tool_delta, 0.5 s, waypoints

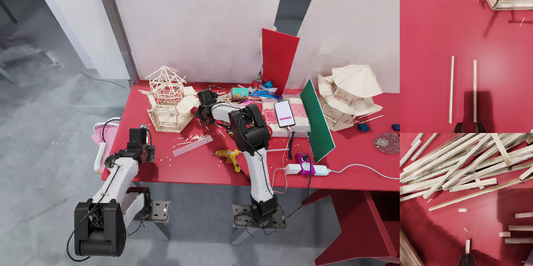R 24 831 682, -16 82 55, 89 36 -27, 2. L -241 788 444, -13 81 57, 99 15 2, 14. Camera 849, 0 82 57, 100 0 0

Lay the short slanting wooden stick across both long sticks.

R513492484504503501498 L500500500500500500501
